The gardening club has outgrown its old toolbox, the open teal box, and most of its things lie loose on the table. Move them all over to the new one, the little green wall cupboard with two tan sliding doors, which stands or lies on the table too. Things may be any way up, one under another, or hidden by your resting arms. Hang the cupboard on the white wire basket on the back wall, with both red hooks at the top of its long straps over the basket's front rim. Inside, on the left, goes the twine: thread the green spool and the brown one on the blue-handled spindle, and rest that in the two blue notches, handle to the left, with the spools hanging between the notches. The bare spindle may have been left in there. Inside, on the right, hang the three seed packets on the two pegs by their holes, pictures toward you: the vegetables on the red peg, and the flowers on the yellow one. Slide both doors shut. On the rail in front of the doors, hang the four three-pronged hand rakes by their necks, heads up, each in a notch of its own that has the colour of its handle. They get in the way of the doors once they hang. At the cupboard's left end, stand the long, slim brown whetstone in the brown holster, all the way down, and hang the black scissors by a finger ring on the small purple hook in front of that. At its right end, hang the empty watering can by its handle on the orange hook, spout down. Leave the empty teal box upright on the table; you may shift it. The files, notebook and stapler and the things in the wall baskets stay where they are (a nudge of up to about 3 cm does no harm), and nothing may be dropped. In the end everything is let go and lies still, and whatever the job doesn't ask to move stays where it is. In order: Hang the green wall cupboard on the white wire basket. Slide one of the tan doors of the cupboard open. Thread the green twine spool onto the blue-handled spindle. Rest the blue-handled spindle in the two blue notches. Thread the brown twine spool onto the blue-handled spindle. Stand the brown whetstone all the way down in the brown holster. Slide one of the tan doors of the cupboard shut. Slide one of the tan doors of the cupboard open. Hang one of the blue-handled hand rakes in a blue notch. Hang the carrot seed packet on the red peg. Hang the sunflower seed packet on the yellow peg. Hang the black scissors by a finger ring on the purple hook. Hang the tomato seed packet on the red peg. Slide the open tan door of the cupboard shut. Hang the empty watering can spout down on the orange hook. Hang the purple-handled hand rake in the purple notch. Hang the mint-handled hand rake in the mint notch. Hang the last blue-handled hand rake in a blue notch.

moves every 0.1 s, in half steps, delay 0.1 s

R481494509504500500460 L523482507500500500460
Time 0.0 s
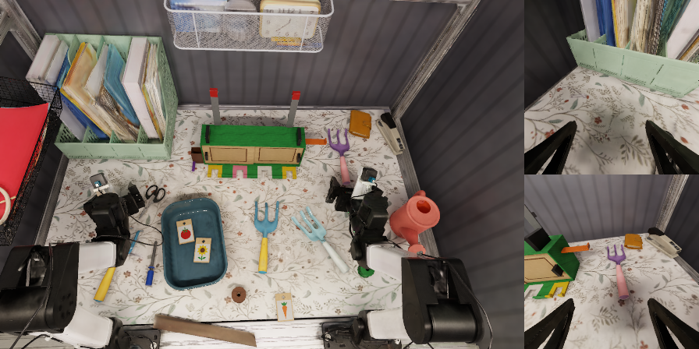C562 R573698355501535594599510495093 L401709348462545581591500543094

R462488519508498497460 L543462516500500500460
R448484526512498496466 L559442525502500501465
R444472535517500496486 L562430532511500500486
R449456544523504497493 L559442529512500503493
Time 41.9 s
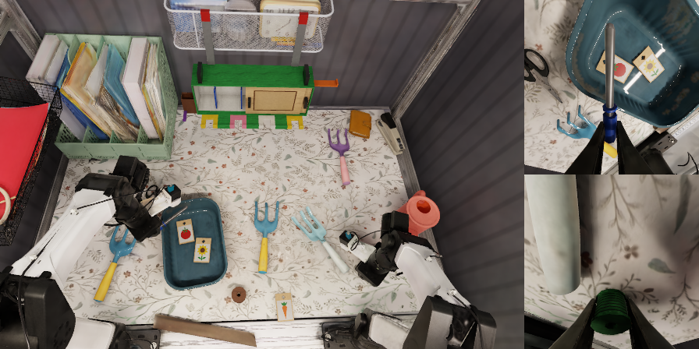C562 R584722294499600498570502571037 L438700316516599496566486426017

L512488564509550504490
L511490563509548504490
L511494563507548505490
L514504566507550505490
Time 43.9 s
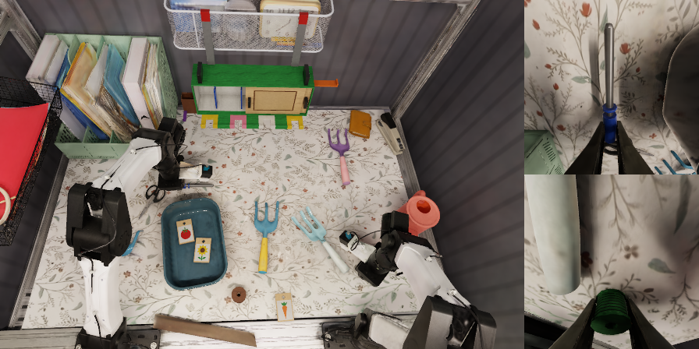C562 R584722294499600498570502571037 L446718356506600500506499400016

L503524499
L503520499
L503516497
L503512499
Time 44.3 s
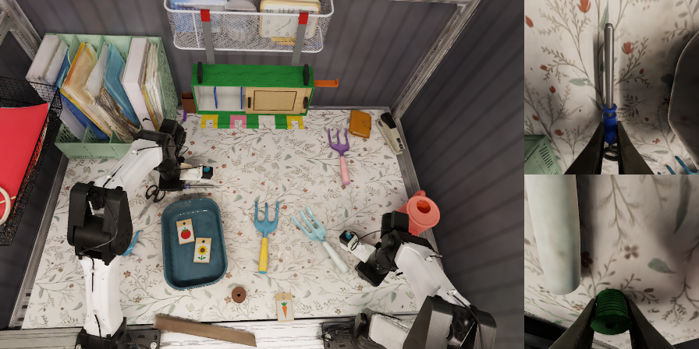C562 R584722294499600498570502571037 L446720357507600500506500400016

L503510497
L502510496
L502510496
L502508496
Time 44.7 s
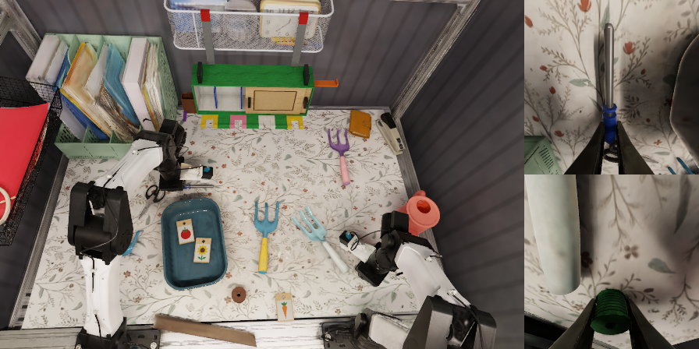C562 R584722294499600498570502571037 L446720357507600500505500400016

L503506497
hold
hold
L503498499
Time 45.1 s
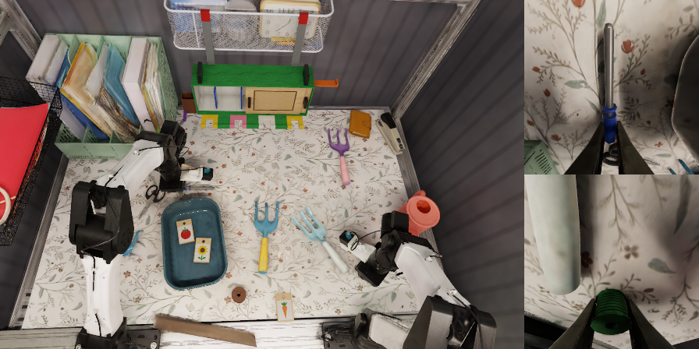C562 R584722294499600498570502571037 L446721356506600499504499400016

hold
hold
hold
hold
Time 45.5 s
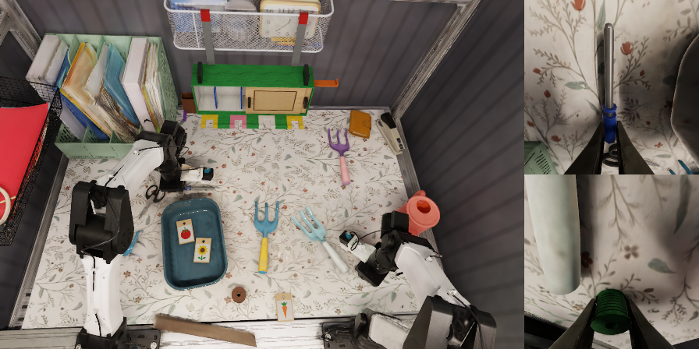C562 R584722294499600498570502571037 L446721356507600499504499400017

hold
L500498500500500500522
L500498500500500500522
L499498502500500500518
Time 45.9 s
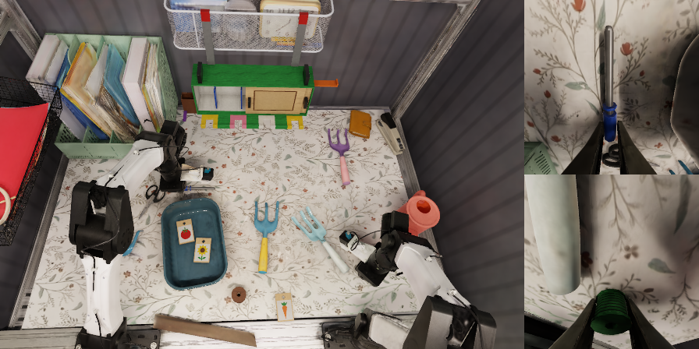C562 R584722294499600498570502571037 L446721356507600499504499400028

L499498502
L495470502
L490444502
L490414502
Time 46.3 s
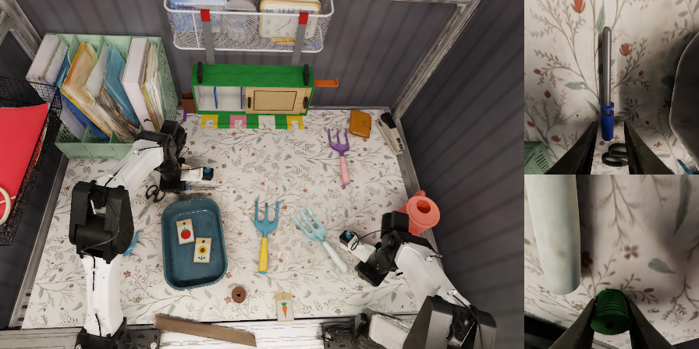C562 R584722294499600498570502571037 L446720356507600499504498400037

L494394500
L491406479500482500500
L488424460498466499500
L486438446496452498500
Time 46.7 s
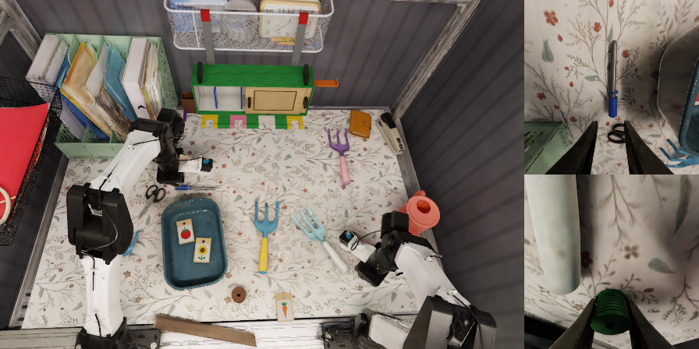C562 R584722294499600498570502571037 L447711358508600500504499400037

L487444449499444497500
L487448458502440496500
L489452465503438497500
L488458476504436495500
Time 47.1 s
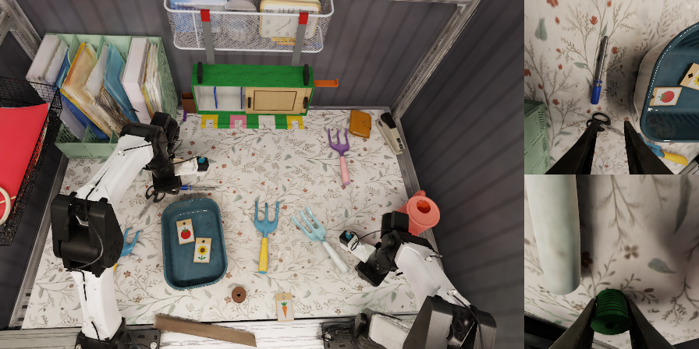C562 R584722294499600498570502571037 L445705350508600497526495403037

L490462483506436496500
L492468492506436496500
L494470498508436497500
L497472503508436497500
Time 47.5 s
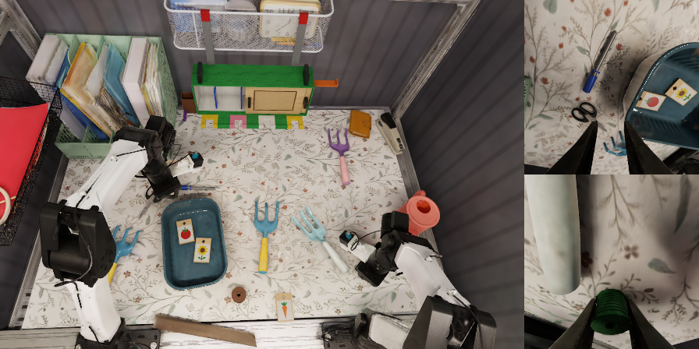C562 R584722294499600498570502571037 L444702345509600498554493416037

L498474504508436497500
L500474506509436495500
L501476507509436495500
L501476509508436497500
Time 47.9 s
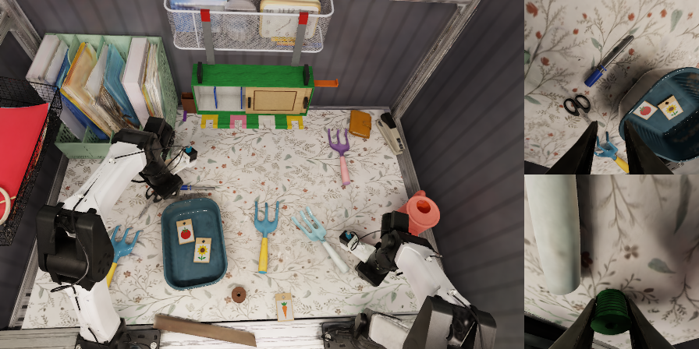C562 R584722294499600498570502571037 L444702344510600499573492433037

L500476511510436498500
L498476510510436498500
L497476507510436498500
L494474508510454498500
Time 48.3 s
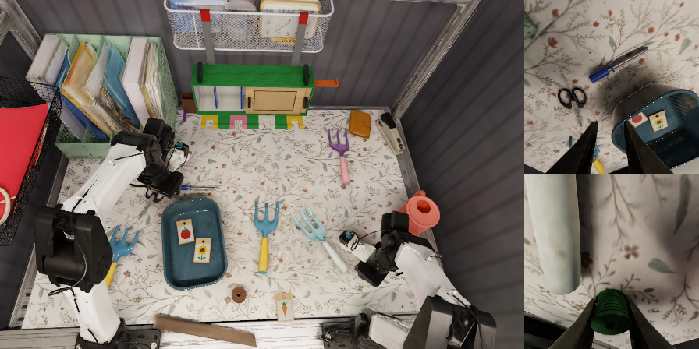C562 R584722294499600498570502571037 L444702344510599501591491460037

L494474510511470500500
L495474511511482500500
L496474509511490500500
L494474508513492501500
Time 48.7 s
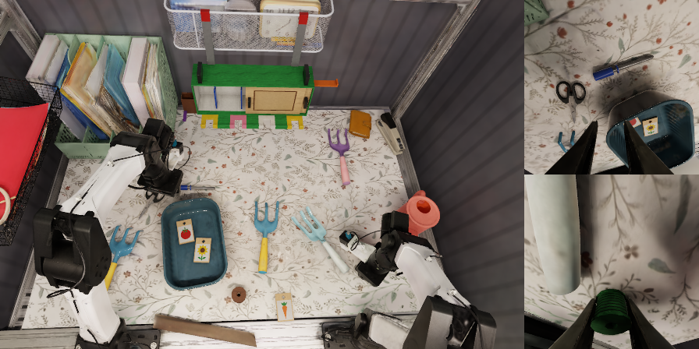C562 R584722294499600498570502571037 L444702344511599502596490473037

L494474508512494503500
L495478507510496502500
L495488507506498502500
L497498503
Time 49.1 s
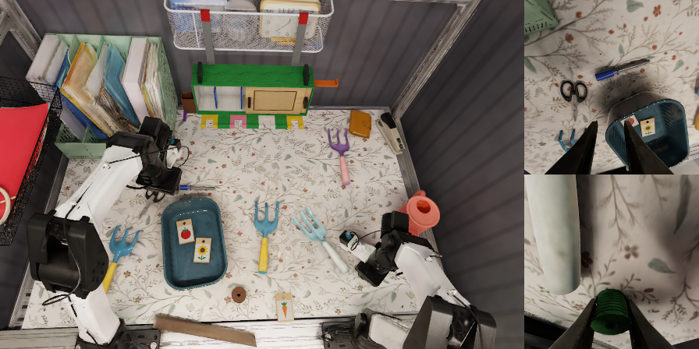C562 R584722294499600498570502571037 L444699345511599507596491475037

L497504501
hold
hold
hold
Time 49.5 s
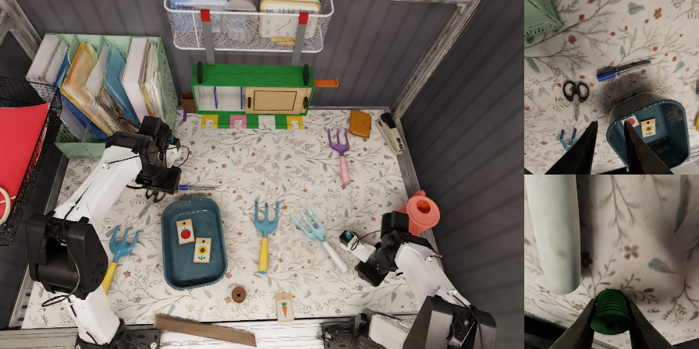C562 R584722294499600498570502571037 L444699345510599507597492476037

hold
L500502500500484500500
L500504500499468497500
L502504501499454497500
L503502499497448497500
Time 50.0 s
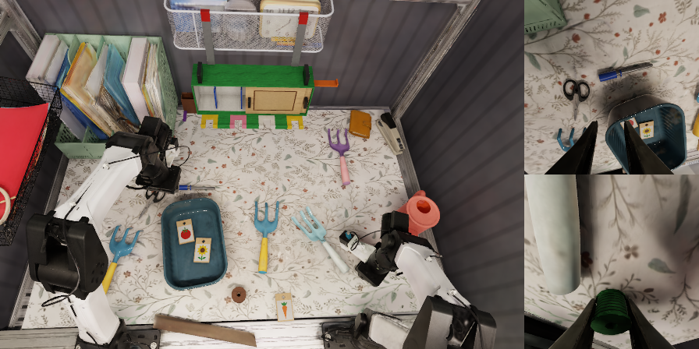C562 R584722294499600498570502571037 L444699346510599508598492481037

L503498499500444496500
L503496499500442496500
L501496498500440496500
L502492501500440496500
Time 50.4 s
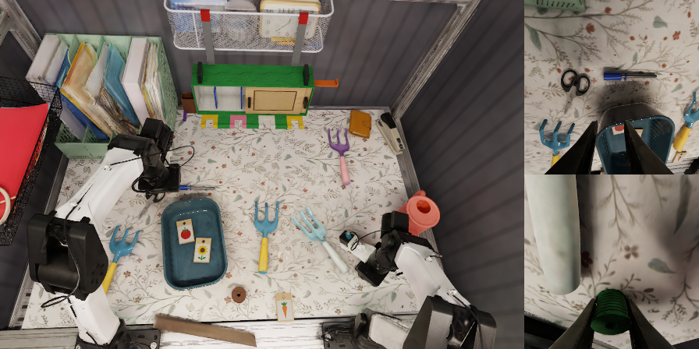C562 R584722294499600498570502571037 L444700345509599509599490510037

L500492500500440496500
L501494498500440496500
L501494498499440497500
L501494498499440497500
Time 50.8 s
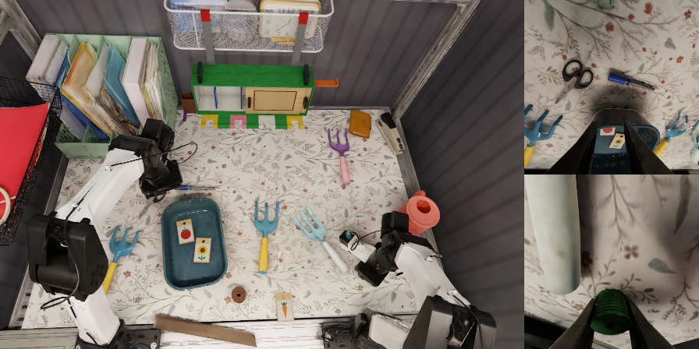C562 R584722294499600498570502571037 L444700346508599510593489534037

L501494498501440498500
L498494499501440498500
L497494497501440498500
L497494497499440497500
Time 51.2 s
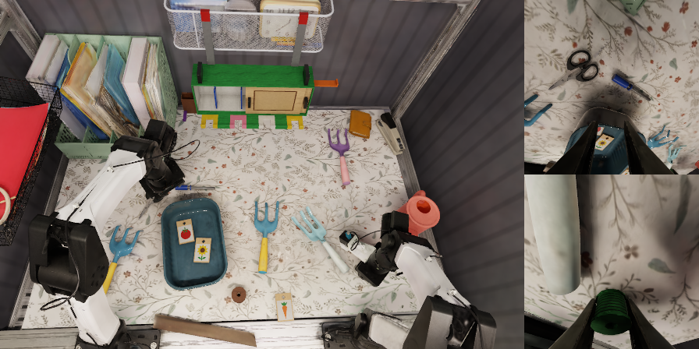C562 R584722294499600498570502571037 L445700346506599511580488559037

L498496499499440497500
L498496499499440497500
L500500506499440497500
L502504512498440499500
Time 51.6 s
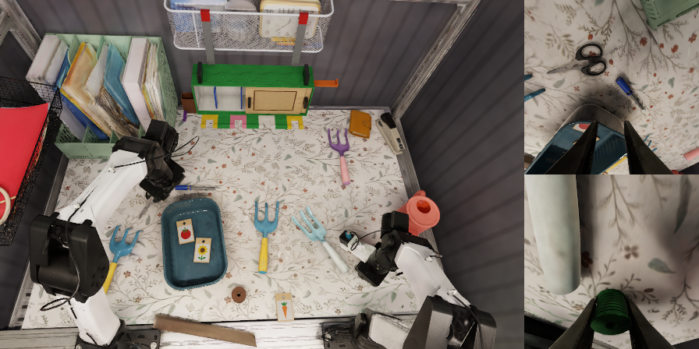C562 R584722294499600498570502571037 L445700346504599512557488581037

L502512520498440499500
L505520530498440499500
L504532532494442500500
L505536530494448500500
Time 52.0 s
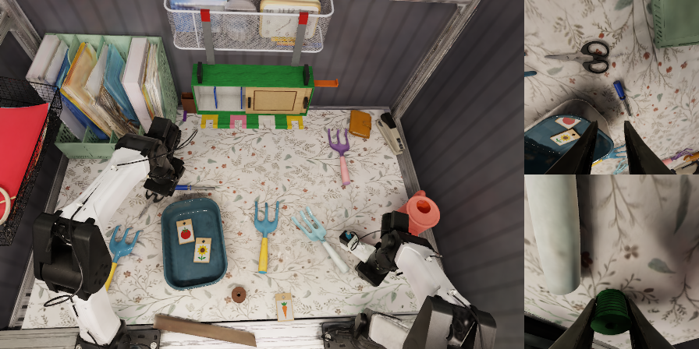C562 R584722294499600498570502571037 L445700349503599514532486594037

L504532526494456500500
L501524513495470502500
L502520512495476502500
L502522512495478502500
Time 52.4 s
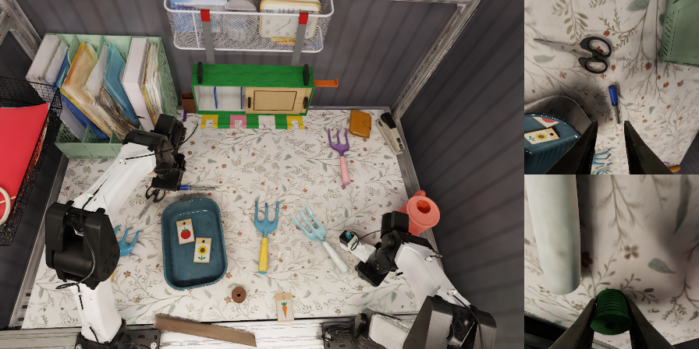C562 R584722294499600498570502571037 L446703353501599514513486598037

L501524513495478502500
L502528512492478503500
L502526512492478503500
L501524509492482503500
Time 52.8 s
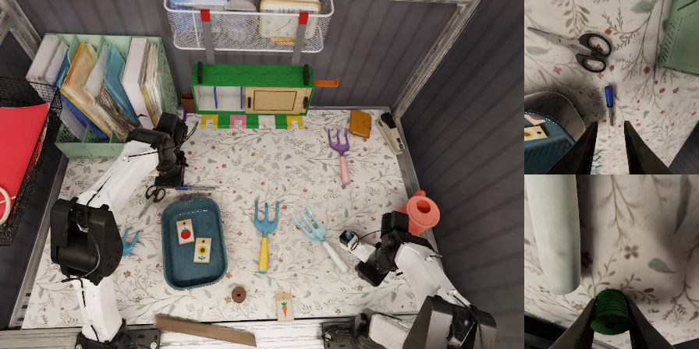C562 R584722294499600498570502571037 L447704356501599514502486599037

L498522499492488503500
L496520494492494503500
L497518492491496505500
L497518492491498505500
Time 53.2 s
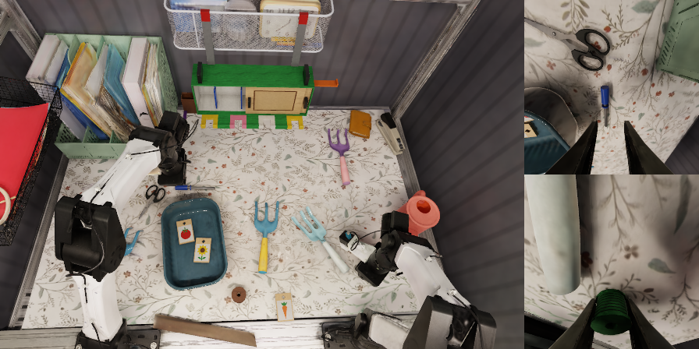C562 R584722294499600498570502571037 L447705357501599515496485599037

L497518492491498505500
L497518492491500505500
L497516492492500503500
L497512492495500502500
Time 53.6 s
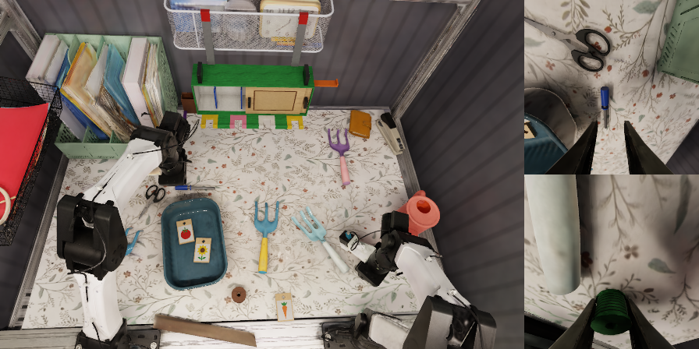C562 R584722294499600498570502571037 L447706357500599514496486599037

L498504495
hold
hold
L497524501493500501500
L495544502490500502500
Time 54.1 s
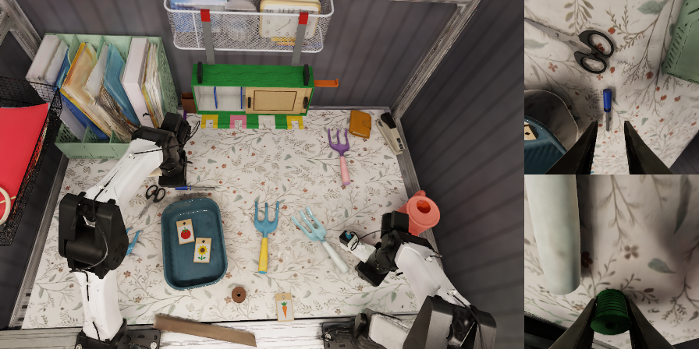C562 R584722294499600498570502571037 L447707357499599512496488599037

L494558504488500504500
L493556501488500504500
L495540507493500501500
L496526509496502500500
